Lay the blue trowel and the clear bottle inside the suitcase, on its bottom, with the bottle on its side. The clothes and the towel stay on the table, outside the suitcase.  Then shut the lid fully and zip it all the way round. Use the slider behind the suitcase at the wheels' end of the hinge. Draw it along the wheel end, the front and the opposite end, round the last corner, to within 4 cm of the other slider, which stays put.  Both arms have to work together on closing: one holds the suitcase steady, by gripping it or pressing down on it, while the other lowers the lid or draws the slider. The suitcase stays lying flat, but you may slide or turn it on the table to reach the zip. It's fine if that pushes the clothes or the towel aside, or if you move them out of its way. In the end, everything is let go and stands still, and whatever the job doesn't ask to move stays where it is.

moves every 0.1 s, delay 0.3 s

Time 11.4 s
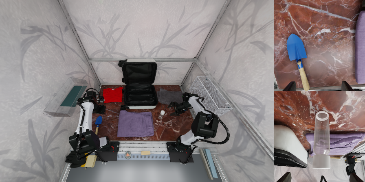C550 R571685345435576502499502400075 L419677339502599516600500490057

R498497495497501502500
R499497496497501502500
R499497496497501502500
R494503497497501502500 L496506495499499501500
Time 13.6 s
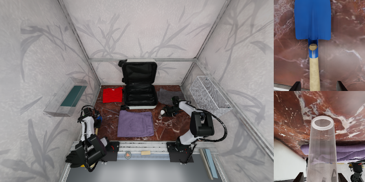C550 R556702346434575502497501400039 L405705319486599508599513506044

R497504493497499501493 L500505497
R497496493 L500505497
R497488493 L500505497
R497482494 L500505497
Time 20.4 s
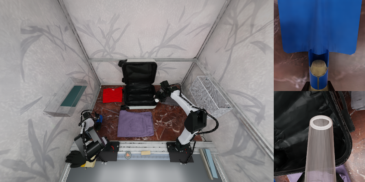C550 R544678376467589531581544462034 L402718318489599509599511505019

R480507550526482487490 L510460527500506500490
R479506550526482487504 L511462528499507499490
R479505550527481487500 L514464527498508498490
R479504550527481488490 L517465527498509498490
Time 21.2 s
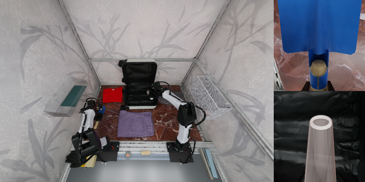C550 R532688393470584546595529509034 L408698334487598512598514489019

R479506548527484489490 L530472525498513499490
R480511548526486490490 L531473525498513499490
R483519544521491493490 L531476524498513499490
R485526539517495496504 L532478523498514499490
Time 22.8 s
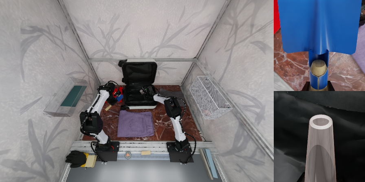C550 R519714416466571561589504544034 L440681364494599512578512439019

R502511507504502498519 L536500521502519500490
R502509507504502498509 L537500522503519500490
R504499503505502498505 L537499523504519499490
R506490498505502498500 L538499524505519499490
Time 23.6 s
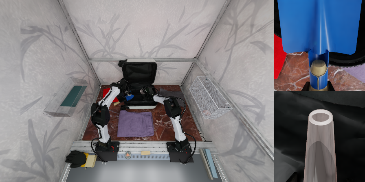C550 R520716415467572561590504544056 L460686375496599513553513416019

R518459488506505499500 L528494516504514498490
R519470487504506498500 L527494515504513498490
R524470487503508498500 L529496513504514498490
R529470486503511499500 L530495512504514498490
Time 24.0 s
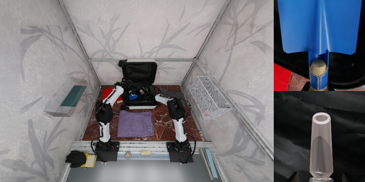C550 R522707410467572561590504544056 L468688380497599516541515410019

R531475484502512499500 L529493513504513497490
R533473483502513499500 L531492514505514497490
R535471484502514499500 L531492513504515497490
R534475486502514498500 L530492512504514497490
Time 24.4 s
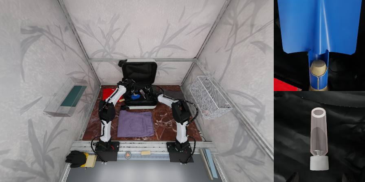C550 R527700402470573561591503541056 L474689383499598517531517406019

R538478484501515498500 L532491511503514497490
R540482483501516498500 L531490508503515497490
R539487483500516497500 L529490506502514497490
R536493486500516497496 L524491501501512497490
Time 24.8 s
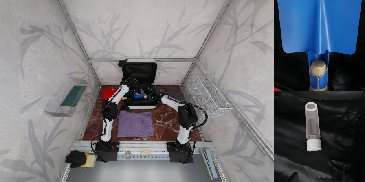C550 R534692395475575562594503533056 L480689388501598521520521404019

R531499490501516498500 L519492500501509497490
R529505491501515498500 L516492498500508497490
R526505494501514498500 L515492499500507497490
R523500498502513498500 L516492499500506497490
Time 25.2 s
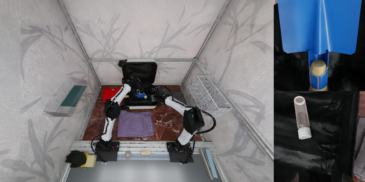C550 R541688388483577561597503523055 L486688391504597523510523403019

R519496502504510498500 L514493497500505497490
R518496503505509498500 L513494496500504497490
R517498502504509498500 L512494496500504497490
R518499502504509498500 L511494496500504497490
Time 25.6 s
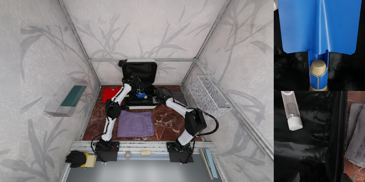C550 R546691383489580559599502515053 L487687392505597524507523403019

R518499502504510498500 L511494496500504497490
R517499501504509498500 L511494496500503497490
R515497503505508499500 L511494496500503497490
R513496505505507499500 L511494496500503497490
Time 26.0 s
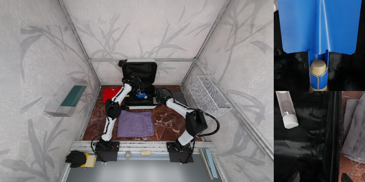C550 R547692382492581559599502511053 L488687392505597524506523403019

R512495507505506499500 L511494496500503497490
R511494508506506498500 L511494496500503497490
R511494508506505498500 L511494496500503497490
R511494508506505498500 L510494497500503497490
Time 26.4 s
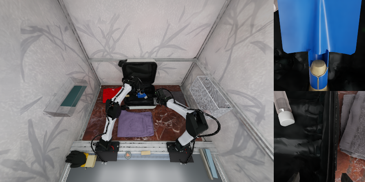C550 R549693380494581558600502508053 L488687392505597524506523403019

R510495507505505499500 L507494498
R510494507505505499500 L503495500
R510494507505505499500 L501497500
R510495507505505499500 L501497500
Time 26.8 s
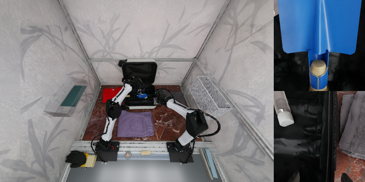C550 R549693380494581558600502508053 L490687391507597523504523403019

R510494508506505498500 L500497501
R510494508506505498500 L500497501
R510494508506504498500 L500497501
R510494508506504499500 L500497501
R510494508505504499500 L501497501
R510494508505504499500 L501497501
R509494508506504499500 L500497501
R509494507506504499500
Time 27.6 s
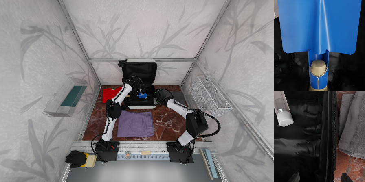C550 R549693380495581558600501507053 L491686391508597523504523403019

R509494507506504499500
R509494507506504499500
R508494508506504499500
R508494508506504499500
R507493508505504499500
R507493509505504499500
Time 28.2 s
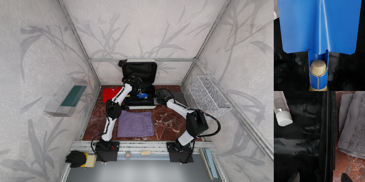C550 R550693380495581558600501507053 L491686391508597523504523403019

R506493509505503499500
R506493508505503500500 L503512500497500500490
R506493508505503500500 L505523500495500500490
R506493508505503500500 L508537499492500499490
R505493508505503500500 L509545499490499499490
R505493508505503500500 L509540500491499498490
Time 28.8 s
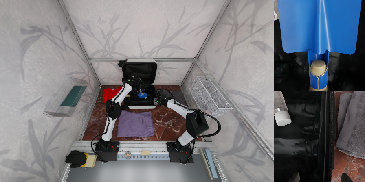C550 R550693380496581558600501506053 L491686391508597523503522403019

R505494507505503499500 L507541500492499498490
R504495507504503499500 L506539500494499498490
R504495506504502500500 L505538500496499498490
R503495506504502500500 L503541499496499498490
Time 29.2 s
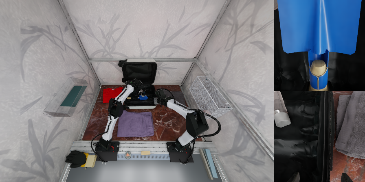C550 R551693381496581559600501506053 L493698391508599513502513401019

R503495506504502500500 L502538499496499499490
R503496506504502500500 L502531500497499499490
R503496506504502500500 L502520501
R503496505504502500500 L501512499
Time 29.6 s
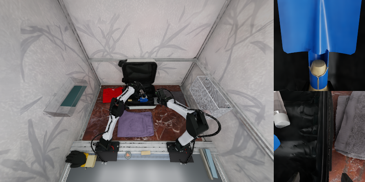C550 R551693381497580559600500506053 L494709390509599508502508400019

R503496505503502500500 L500509498499499499514
R504496505503502500500 L499509497498499499505
R503496505503502500500 L498509496498499500520
R503496505503502500500 L498507496498499500513
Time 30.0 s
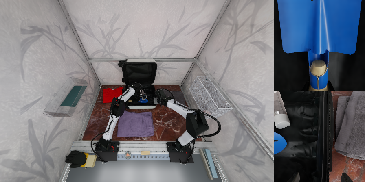C550 R551692381496580560600500506053 L495713391510599508502508400019

R503496505503502500500 L495495493500497501510
R503496505503502500500 L492483491503495502500
R503496505503502500500 L490464487507493502500
R503496505503502500500 L488441489513490502500
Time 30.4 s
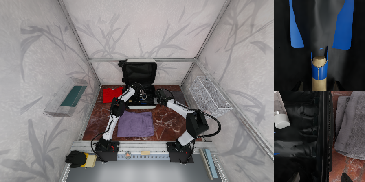C550 R551692381497580560600500505053 L496713391511599508502508400039

R502497504503502500500 L488429495516487499500
R501498502 L487431498516485497500
L486452504510482491508
L485472507504481487508
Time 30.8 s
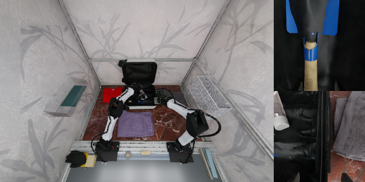C550 R551692382497579561600500504053 L493705387509599512507512401040

L486483513501480483508
L486484516501480480500
L490478517502480478506
L494471517504481477505
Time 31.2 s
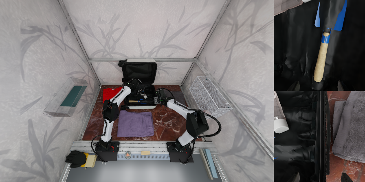C550 R552691382498578562600500503053 L491690388516596524521521404048

L496468518505481476507
L495469518505480476500
L494470519504480475506
L494469521505480475500
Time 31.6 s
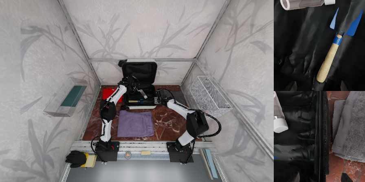C550 R552692382498578562600500503053 L487687393528592527541514410056

L493468522505480475506
L493466522505481475500
L493464522506481475507
L492464522506481475505
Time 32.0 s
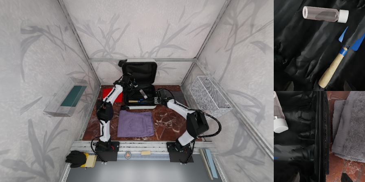C550 R552692382498578562600500503053 L485681398540585535560505420064

L490463522506481475507
L490462523506481474500
L488461523506481474506
L488460522506482474500
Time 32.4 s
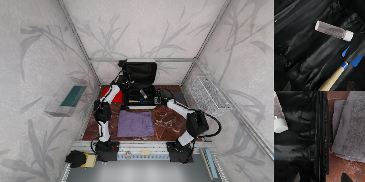C550 R552692382498578562600500503053 L482676404549575544573492432072

L487459521507482474507
L487458520507482474505
L486457520507483474507
L485455520507483474505
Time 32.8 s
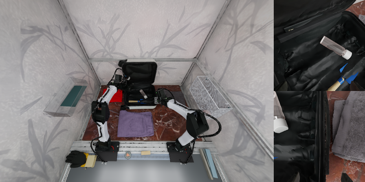C550 R552692382498578562600500503053 L479670410555564553581475447080

L484455520507483474506
L483456518507483474500
L483455517507483474500
L482455516508483474500
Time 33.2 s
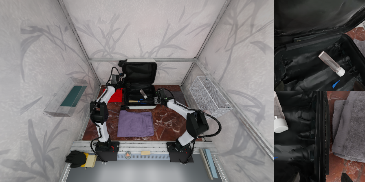C550 R552692382498578562600500503053 L475665416557552563582457462089

L481453516508483474500
L480453515509483474500
L478453516509482474500
L476454515509482474500
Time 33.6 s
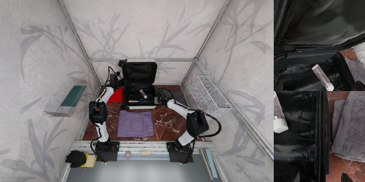C550 R552692382498578562600500503053 L472659421557541572575439476091

L475454515509481474500
L474455515509481474500
L474457514509481474500
L472459514509481474500
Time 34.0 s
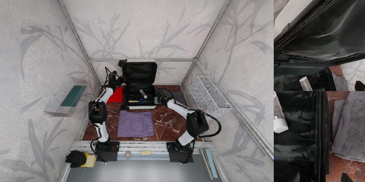C550 R552692382498578562600500503053 L468653426553528580562423486091

L471462514509481474500
L470465514508481474500
L470468515508481474500
L469471515508481474500
